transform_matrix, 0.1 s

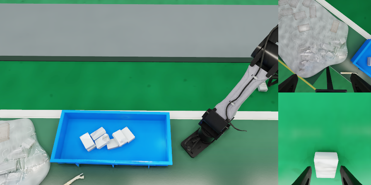R 15 -676 21, -11 10 -99, -61 -79 -2, 51. L 275 354 295, 44 0 -90, 1 -100 0, 92. Camera -88 72 800, 42 -32 -85, -60 -80 0
right matrix: 0.784 -0.612 -0.110 0.015 -0.603 -0.791 0.104 -0.676 -0.150 -0.015 -0.989 0.021; gripper: 0.051
left matrix: 0.897 0.009 0.441 0.275 0.009 -1.000 0.003 0.354 0.441 0.002 -0.897 0.295; gripper: 0.092

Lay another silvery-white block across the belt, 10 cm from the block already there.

right matrix: 0.790 -0.604 -0.106 0.021 -0.595 -0.797 0.107 -0.671 -0.149 -0.021 -0.989 0.053; gripper: 0.052
